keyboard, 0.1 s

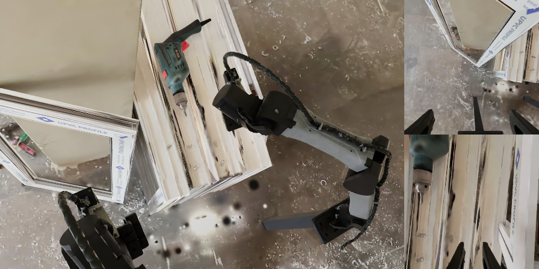R 278 859 341, 0 88 47, 92 -18 36, 22. L -37 698 15, -21 88 42, 89 0 45, 88. Camera 1622, 21 94 29, 98 -22 0

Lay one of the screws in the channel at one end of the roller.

R> a2 f11 s6 k2 x1
